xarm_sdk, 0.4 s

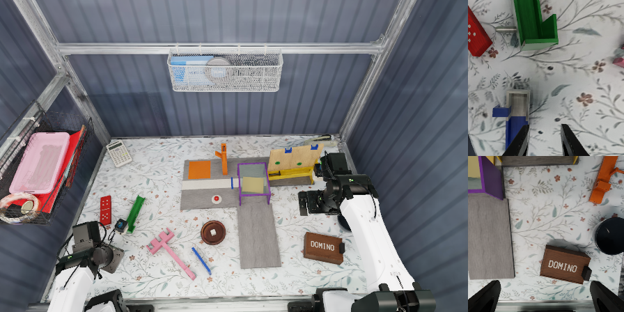R 257 -302 209, 30 0 -96, -1 -100 0, 88. L 177 361 61, 39 14 -91, -33 -90 -28, 30. Camera -113 -45 925, 63 0 -78, -2 -100 -1
right.set_servo_cartesian([257.4, -302.2, 209.0, -180.0, -17.2, -0.3])
right.set_gripper_position(850)
left.set_servo_cartesian([177.0, 361.3, 61.4, -163.0, -17.5, -25.5])
left.set_gripper_position(285)

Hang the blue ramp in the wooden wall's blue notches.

right.set_servo_cartesian([257.3, -302.4, 209.0, -180.0, -17.2, -0.4])
left.set_servo_cartesian([141.6, 389.7, 58.1, -159.2, -14.9, -31.0])
left.set_gripper_position(279)
